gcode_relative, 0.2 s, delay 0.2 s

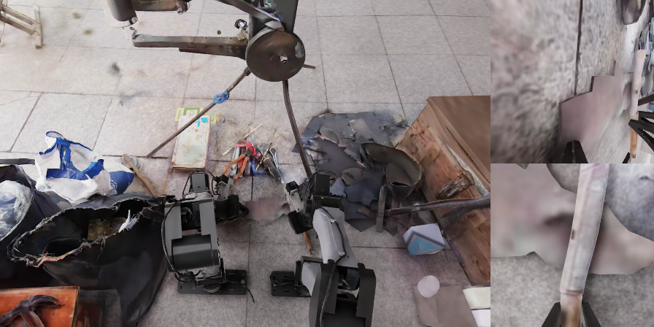R 185 -125 28, 23 12 -97, 44 -90 -1, 17. L 219 47 18, 24 -73 -64, 5 -64 76, 0. Camera -154 39 933, 52 1 -86, 3 -100 0

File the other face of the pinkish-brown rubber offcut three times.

T1 G91 G1 X-5.8 Y18.7 Z-2.2 A-0.2 B0.3 C0.9 S0.0
T2 G91 G1 X0.0 Y0.0 Z0.0 A-0.2 B-0.2 C0.0 S0.0
